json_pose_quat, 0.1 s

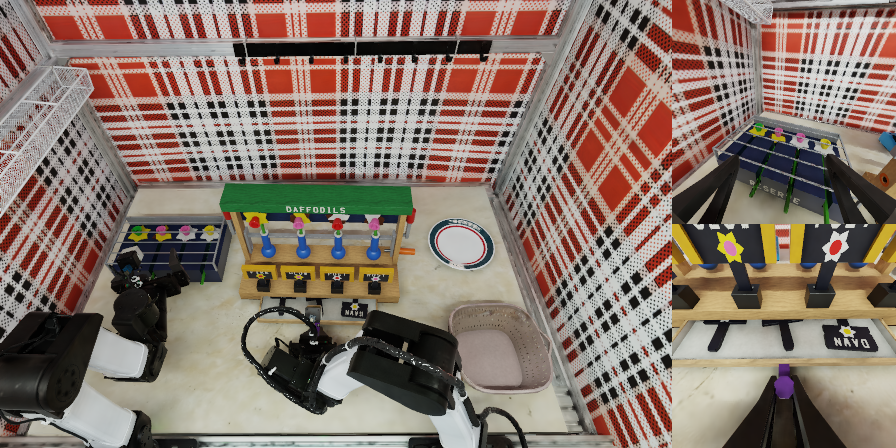R 255 -20 21, 86 -4 -50, -5 -100 0, 16. L 365 342 162, 96 28 -3, 28 -96 7, 93. Camera -130 -72 877, 64 1 -77, 0 -100 -1
{"right": {"position": [0.255, -0.020, 0.021], "rotation": [0.014, 0.867, -0.019, 0.498], "gripper": 0.016}, "left": {"position": [0.365, 0.342, 0.162], "rotation": [0.074, -0.704, -0.128, -0.694], "gripper": 0.093}}

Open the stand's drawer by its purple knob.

{"right": {"position": [0.228, -0.021, 0.021], "rotation": [0.007, 0.869, -0.017, 0.494], "gripper": 0.000}}
